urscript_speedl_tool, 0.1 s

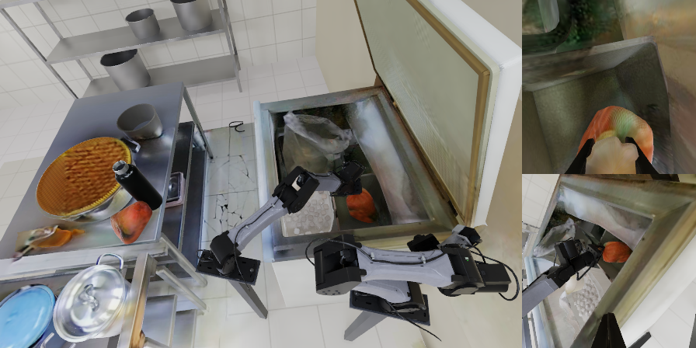R 340 765 300, 10 60 80, 54 64 -54, 0. L 279 1070 669, 45 82 36, 89 -41 -19, 29. Camera 1243, -11 80 59, 99 14 0

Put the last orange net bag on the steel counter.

speedl(in_tool([0.000, 0.000, 0.000, 0.00, 0.00, 0.00]), a=5) # right
rq_move(255) # right
speedl(in_tool([0.002, 0.007, 0.001, 0.00, 0.00, 0.00]), a=5) # left
rq_move(255) # left
